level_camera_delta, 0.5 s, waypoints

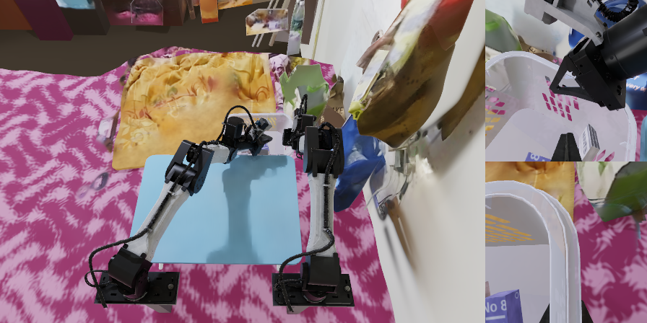R 205 968 772, -12 67 73, 99 14 3, 15. L 113 928 719, 87 31 38, 39 3 -92, 0. Camera 952, 1 83 55, 100 -1 0

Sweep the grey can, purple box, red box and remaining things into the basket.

R500499501501501500485 L490460480493505505500
